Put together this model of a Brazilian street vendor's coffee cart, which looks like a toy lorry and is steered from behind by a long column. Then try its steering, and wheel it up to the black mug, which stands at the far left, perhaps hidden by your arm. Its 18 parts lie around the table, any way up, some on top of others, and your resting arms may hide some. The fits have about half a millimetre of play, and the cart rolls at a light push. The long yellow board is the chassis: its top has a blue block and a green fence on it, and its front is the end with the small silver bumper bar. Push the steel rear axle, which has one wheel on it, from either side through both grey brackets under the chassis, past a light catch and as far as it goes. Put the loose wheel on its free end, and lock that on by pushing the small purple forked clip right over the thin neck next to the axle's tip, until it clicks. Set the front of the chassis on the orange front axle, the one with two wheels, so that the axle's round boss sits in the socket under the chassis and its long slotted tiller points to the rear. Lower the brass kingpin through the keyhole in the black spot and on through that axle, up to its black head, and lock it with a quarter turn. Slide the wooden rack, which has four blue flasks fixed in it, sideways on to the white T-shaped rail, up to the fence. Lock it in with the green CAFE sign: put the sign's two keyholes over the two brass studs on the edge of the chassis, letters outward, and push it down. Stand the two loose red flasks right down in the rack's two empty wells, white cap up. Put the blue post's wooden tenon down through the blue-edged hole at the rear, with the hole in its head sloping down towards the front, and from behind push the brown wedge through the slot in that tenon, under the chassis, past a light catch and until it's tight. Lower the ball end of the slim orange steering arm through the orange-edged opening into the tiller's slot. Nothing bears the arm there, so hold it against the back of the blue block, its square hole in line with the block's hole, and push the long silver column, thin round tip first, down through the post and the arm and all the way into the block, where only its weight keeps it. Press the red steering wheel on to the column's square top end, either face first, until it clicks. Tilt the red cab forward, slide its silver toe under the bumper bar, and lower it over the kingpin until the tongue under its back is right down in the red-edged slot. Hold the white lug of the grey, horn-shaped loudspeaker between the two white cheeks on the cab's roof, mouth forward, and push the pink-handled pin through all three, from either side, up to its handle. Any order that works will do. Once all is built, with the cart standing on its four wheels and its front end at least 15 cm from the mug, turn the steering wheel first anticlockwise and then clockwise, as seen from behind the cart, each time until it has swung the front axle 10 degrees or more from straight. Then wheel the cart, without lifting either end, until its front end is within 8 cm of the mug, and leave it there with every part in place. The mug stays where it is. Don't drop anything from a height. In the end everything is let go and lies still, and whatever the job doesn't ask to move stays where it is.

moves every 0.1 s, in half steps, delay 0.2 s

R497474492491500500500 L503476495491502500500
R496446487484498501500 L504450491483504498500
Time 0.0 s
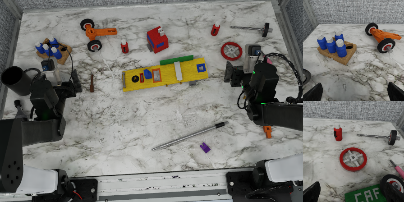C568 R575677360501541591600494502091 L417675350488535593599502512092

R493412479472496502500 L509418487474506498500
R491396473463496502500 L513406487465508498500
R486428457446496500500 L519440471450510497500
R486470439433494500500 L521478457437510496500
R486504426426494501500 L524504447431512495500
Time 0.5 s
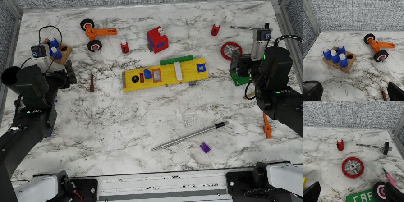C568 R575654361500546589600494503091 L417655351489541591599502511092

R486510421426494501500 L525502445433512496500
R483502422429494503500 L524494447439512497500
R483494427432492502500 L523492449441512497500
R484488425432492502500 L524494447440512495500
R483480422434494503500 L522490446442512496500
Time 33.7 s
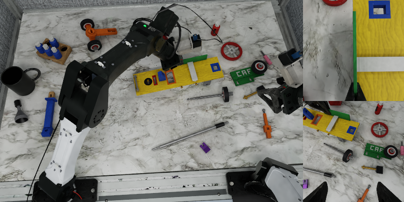C568 R578646321464575556584501554070 L525679360557582512520501402004

L524492514501488489497
L527498509500492491497
L527504504500494491497
L523510503497496492497
L521514502496494494497
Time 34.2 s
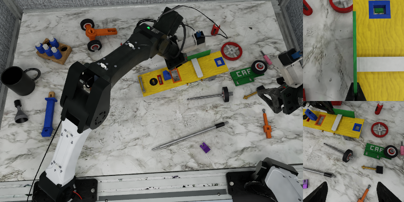C568 R578646321464575556584501554070 L527678363557580518527502404004

L521516504496494494497
L516510504496496494497
L513506502496498494497
L510502503496498494497
L507500504496500494497
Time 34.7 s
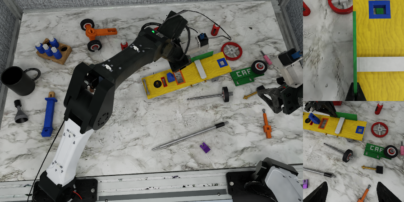C568 R578646321464575556584501554071 L530681362557580519529502404004

L507500504496500494497
L507498504496500494497
L507496504499500493497
L507490504499500493497
L507486504501502494497
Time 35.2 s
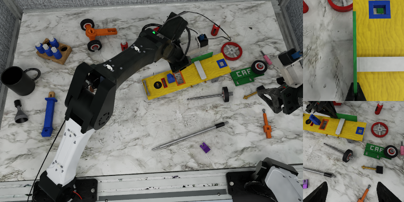C568 R578646321464575556584501554071 L530682362556581518530501405004

L504490500
L504492500
L504492502
L501492503
L501494503
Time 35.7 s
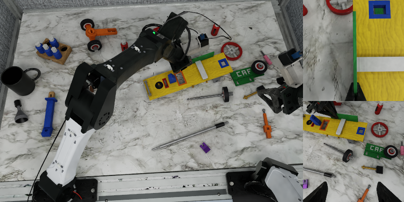C568 R578646321464575556584501554071 L531682362558579518529500404004

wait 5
L497506501
L497512501
L497518501
L495524502
L496524500
L494532499
L493538496
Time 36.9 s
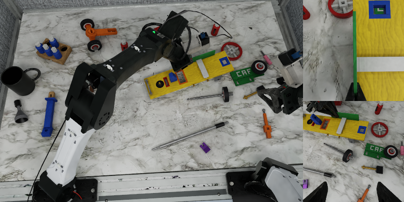C568 R578646321464575556584501554071 L532680363560578519529501404004

L493536496
L493532496
L493528496
L493524496
L493524496
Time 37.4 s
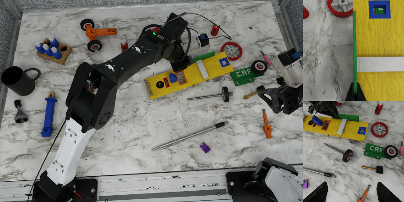C568 R578646321464575556584501554071 L532682363560578519529501404004

L493520496
L496512500
L496506503
L496502503
hold
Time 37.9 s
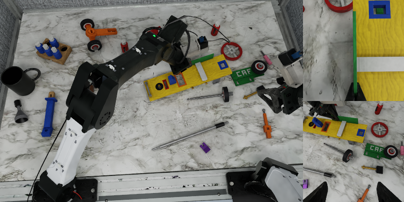C568 R578646321464575556584501554071 L531685362559579518529500404004

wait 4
L497502501500498500517
L499502502500498500517
L497502501500498500513
L498502495
L500504491
L500502491
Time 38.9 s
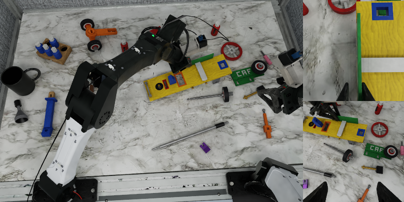C568 R578646321464575556584501554071 L531685364560578519529501404019

L486478488
L470456483498502504500
L455436478
L444414479
L431404490503492499513
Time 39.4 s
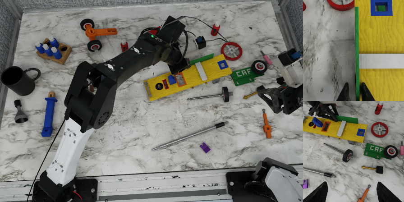C568 R578646321464575556584501554071 L528685362558580517529499404019

L425408498503484499513
L417432510500470500507
L412456523497458501500
L437476520499464502500
L437480529502460501500
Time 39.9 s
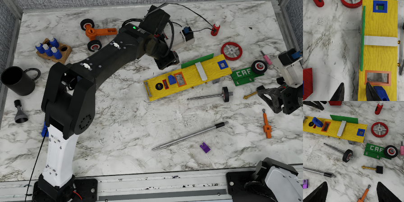C568 R578646321464575556584501554071 L514673362556580522540498408031

L434476534504454500500
L423472538505446498500
L412466546508440497500
L412466548511438496500
L412470546512438495500
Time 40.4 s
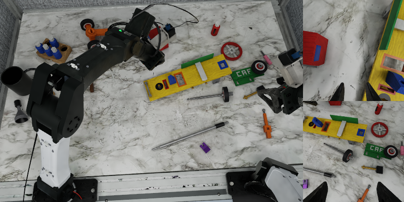C568 R578646321464575556584501554071 L500676365546583532563496423031

L412474541512438495500
L412474541513438493500
L412472539513436491500
L410470538515436492500
L410470533518436491500
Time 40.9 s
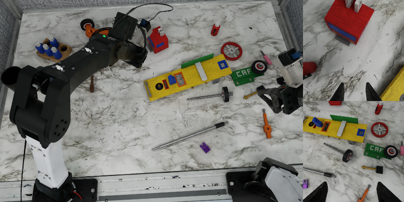C568 R578646321464575556584501554071 L484679369532583546586495450031

L410470533518436491500
L409472531521438490500
L407472530521438488500
L407472525523438489500
L407472525523436489500
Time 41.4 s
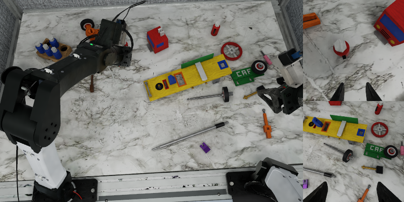C568 R578646321464575556584501554071 L467682371516580557598493483031

L411470525526440488500
L417470523525444490500
L429470521522452491500
L444470523521462493500
L454470524521468495500
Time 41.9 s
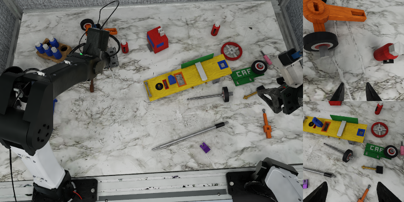C568 R578646321464575556584501554071 L452685373500576564598488515031

L460474522519474498500
L463478520516478499500
L465484516513480500500
L467490513511482501500
L469494513509482500500
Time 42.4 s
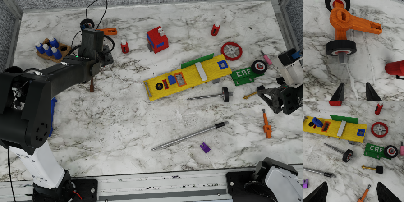C568 R578646321464575556584501554071 L447684375494572569595483526031

L470498512508482502500
L472498511506484501500
L477502506505488503500
L480504504503490504500
L483504503503492504500
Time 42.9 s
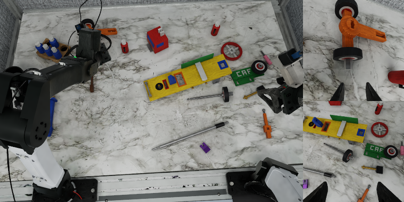C568 R578646321464575556584501554071 L444683377491570571593480531031

L485502504502492505500
L485502504502492505500
L487504503500494504500
L490502502
L495498502
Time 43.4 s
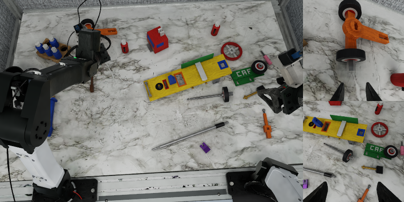C568 R578646321464575556584501554071 L443684377489569571592481533031

L498496504
L501496503
L504498502
L502496501
L504496502
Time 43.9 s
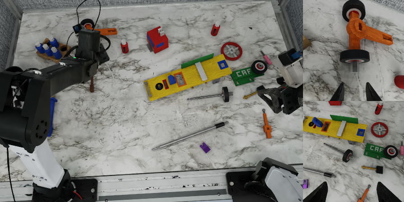C568 R578646321464575556584501554071 L442684377487569571592482535031

L504498502
L504496502
L502496501
L502496501
L502498501
L502498501
L502498501
L502498501
L502498501
L502498501
L502498501
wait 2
L498510513
L496520522
L496522522
L492528521
L492522521
L493518523
L494516521
